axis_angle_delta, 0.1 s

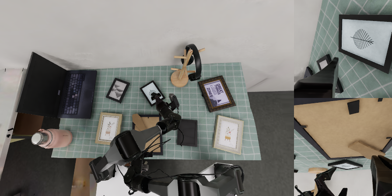R 124 117 75, 68 -4 -73, 7 100 1, 0. L 365 35 78, 62 40 -68, -58 -35 -74, 96. Camera 153 8 893, 27 10 -96, 4 -100 -9

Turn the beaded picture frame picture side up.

right position: -1.0 -0.5 1.1; rotation: 0.82 0.55 0.17 3.8
left position: -0.3 -1.0 0.6; rotation: -0.43 0.84 -0.32 10.0; gripper: 9.7
